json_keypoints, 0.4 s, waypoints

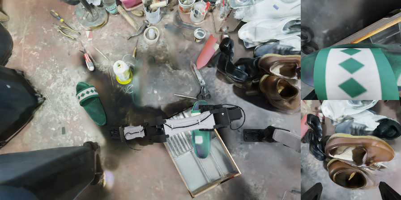R 281 -421 314, 47 1 -88, 2 -100 0, 92. L 89 -38 122, 0 3 -100, -100 0 0, 78. Camera 71 157 1011, 12 9 -99, 1 -100 -9
{"right": {"points": [224.6, -421.5, 419.9, 280.3, -364.7, 314.0, 282.4, -476.7, 314.3]}, "left": {"points": [89.6, -41.5, 242.2, 40.4, -37.8, 122.4, 138.1, -38.0, 122.1]}}

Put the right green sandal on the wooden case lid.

{"right": {"points": [224.5, -421.5, 420.0, 280.2, -364.6, 314.2, 282.4, -476.5, 314.3]}, "left": {"points": [81.8, -44.4, 237.0, 38.7, -43.4, 117.2, 124.1, -43.7, 116.9]}}
